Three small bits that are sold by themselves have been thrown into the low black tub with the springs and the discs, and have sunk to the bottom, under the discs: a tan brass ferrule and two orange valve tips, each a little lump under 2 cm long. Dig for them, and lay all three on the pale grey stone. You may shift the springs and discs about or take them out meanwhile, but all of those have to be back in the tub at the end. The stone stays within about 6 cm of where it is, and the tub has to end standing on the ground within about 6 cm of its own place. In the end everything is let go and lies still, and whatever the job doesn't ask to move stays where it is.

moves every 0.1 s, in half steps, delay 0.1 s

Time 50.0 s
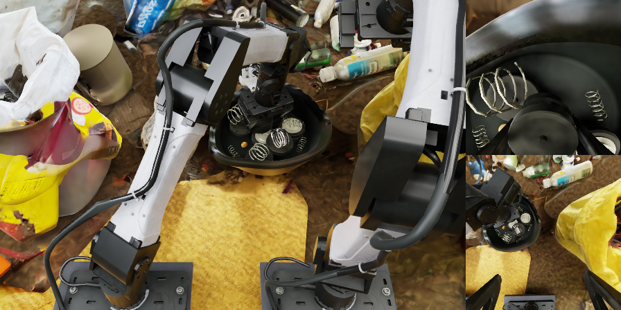C552 R554599383501588547600499501092 L517680416491599513589502545062

L503494503
L503494503
L501494504
L502494506
L501494504
L506484513503500497514
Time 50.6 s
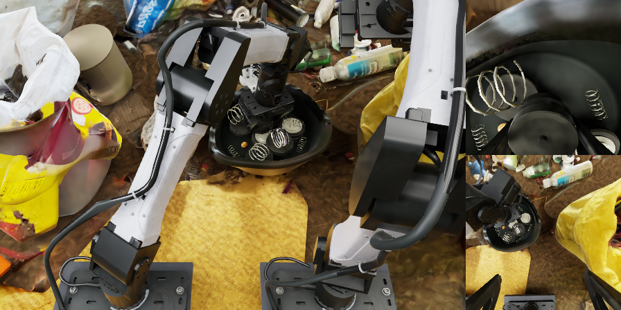C552 R554599383501588547600499501092 L517680416491599513589502545062

L509472518507500494508
L512456522509500494500
L511444520509500494500
L505424511507506496500
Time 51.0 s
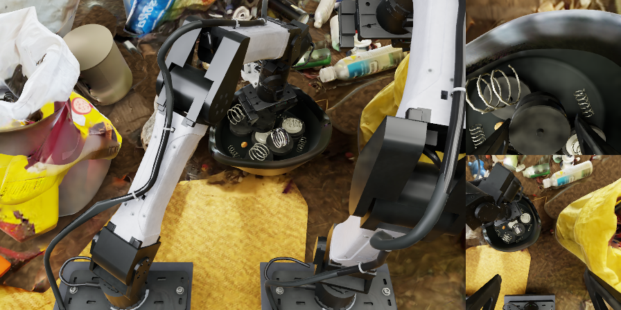C552 R554599383501588547600499501092 L519677418493598516589499545070

L496412501505510497500
L479420475502516499500
L467428461502518499500
L456450443498518501500
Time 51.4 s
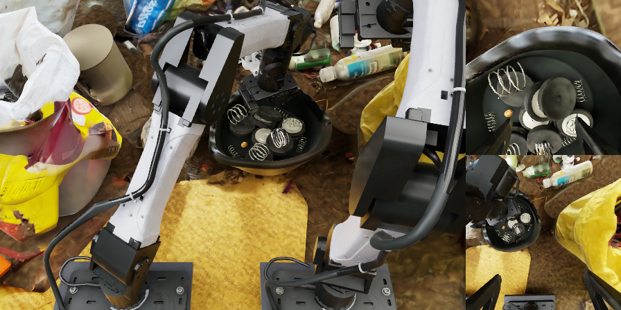C552 R554599383501588547600499501092 L518668417494598517591499542070

L460474451495514503500
L464498458495514503500
L469510463494514502500
L470512465496514501500
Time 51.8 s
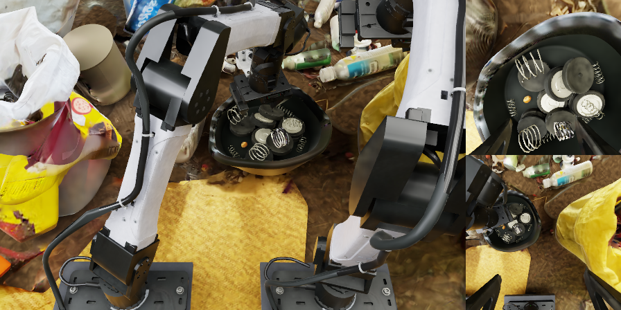C552 R554599383501588547600499501092 L513665410493598516593500537070

L476506471498512499500
L479500477498510499500
L482498478498508499500
L482500480498508499500
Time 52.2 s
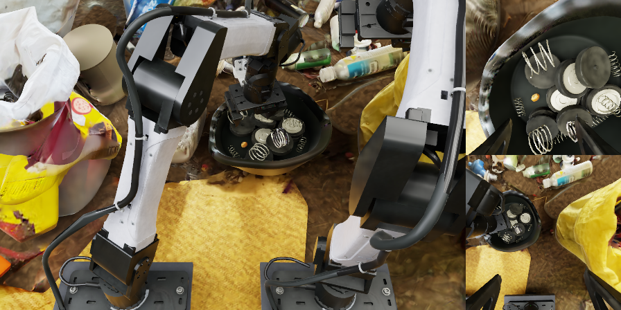C552 R554599383501588547600499501092 L511667406493599516594502533070

L480500478498508499500
L480500480498508499500
L483498484497506497500
L486496487499506496500
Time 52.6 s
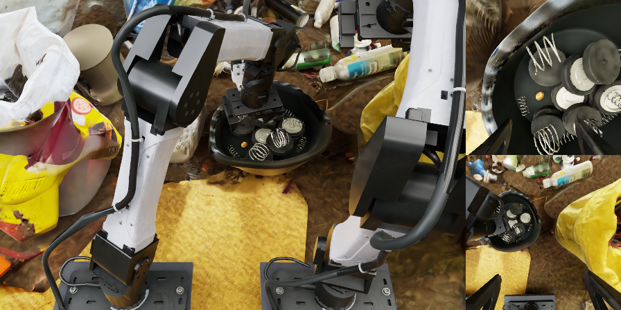C552 R554599383501588547600499501092 L509669404493599515595502530070

L487494491
L487492491
L488492493
L488492493
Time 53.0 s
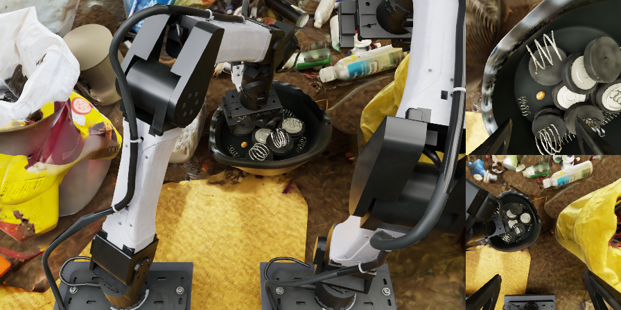C552 R554599383501588547600499501092 L509669404493599516596502529070

L492494494
L495496495
L499500496
hold
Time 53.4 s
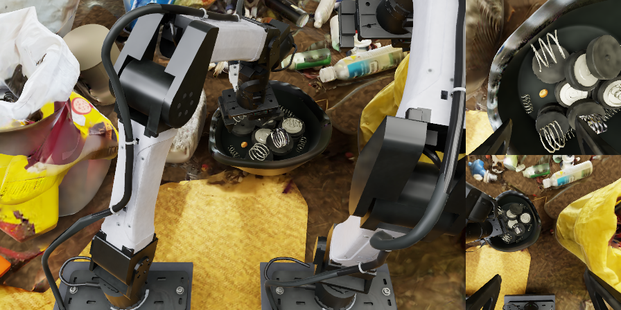C552 R554599383501588547600499501092 L508668403495599515596501528070

hold
hold
L496528501500502500460
L494548502500506500460
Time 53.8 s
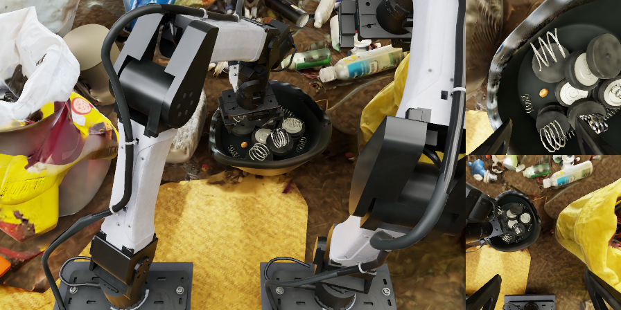C552 R554599383501588547600499501092 L508668403495599516596500528059

L489560497497508503480
L490554492495508503500
L492554492493506506500
L494556491491504506500
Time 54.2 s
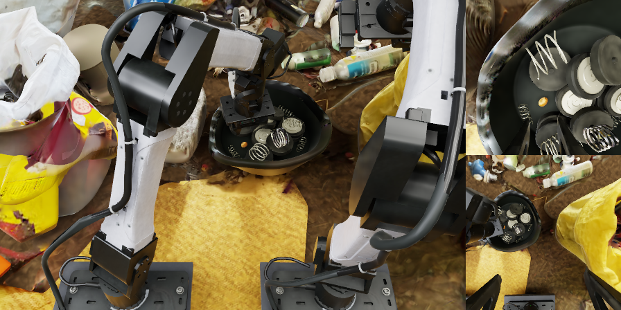C552 R554599383501588547600499501092 L507673404497598518597498525029

L496556491491502506500
L493556489491502506500
L493552489493502504500
L494548491493500504500
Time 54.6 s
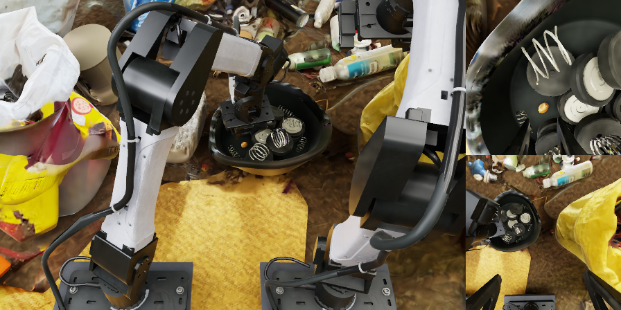C552 R554599383501588547600499501092 L507677404498598519597498524029

L493548489491500506500
L495550489491500506500
L495546489491500506500
L495538489491500506500
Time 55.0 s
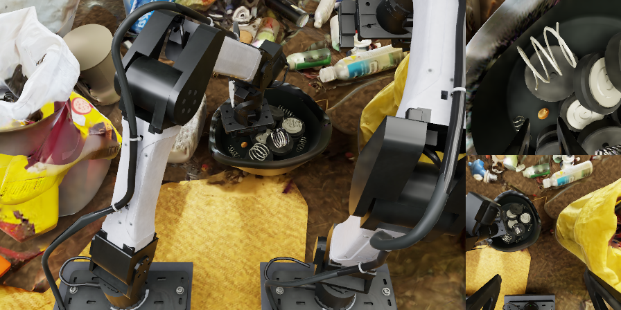C552 R554599383501588547600499501092 L507680404498598518597498523029

L496532491493500504500
L496530491493500504500
L496530491493500504500
L496530491493500506500
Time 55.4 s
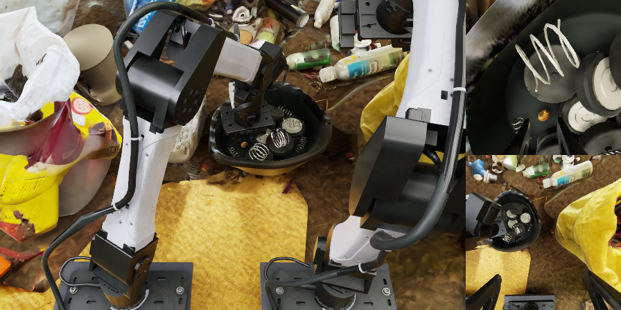C552 R554599383501588547600499501092 L507681404497598518597498523029

L496526493495500503500
L497514497
L499504498
hold
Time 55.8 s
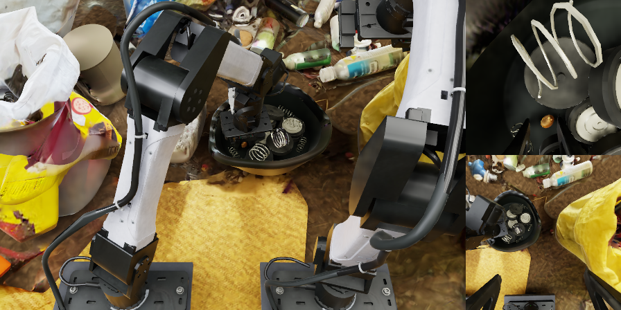C552 R554599383501588547600499501092 L506684403496599515597501523029

hold
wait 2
L500500500500500500480
L500500500500500500480
L500500500500500500491
